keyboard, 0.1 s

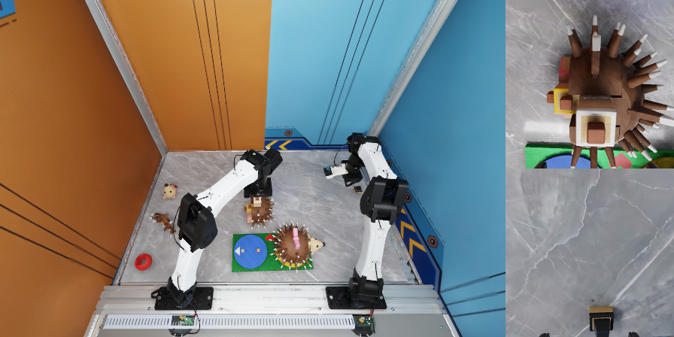R 432 776 580, 8 100 3, 2 -4 100, 46. L 15 712 460, -1 98 18, 100 0 6, 60. Camera 884, 0 76 65, 100 1 0

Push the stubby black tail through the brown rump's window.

R> d11 f3 w2 l1 L> d1 f1
